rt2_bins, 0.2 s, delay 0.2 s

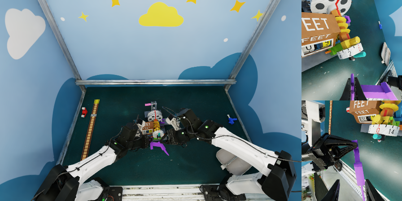R 202 -10 194, 4 69 -72, 22 -71 -67, 43. L 241 63 127, 39 -69 -61, -27 -72 64, 5. Camera -112 78 906, 63 -3 -78, -2 -100 2

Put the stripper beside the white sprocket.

0 127 129 129 128 128 127 130 125 129 128 129 134 122 255
